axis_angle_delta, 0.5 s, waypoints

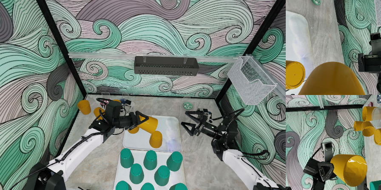R 349 -164 274, 48 88 -1, -1 0 -100, 92. L 345 51 249, 37 -85 -39, -17 -47 86, 73. Camera -46 39 852, 69 3 -72, 5 -100 1

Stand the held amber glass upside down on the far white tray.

right position: -0.4 -0.3 -0.3; rotation: -0.09 0.26 0.96 1.1; gripper: 9.2
left position: -0.2 2.0 -3.6; rotation: 0.95 -0.21 -0.22 27.4; gripper: 3.3
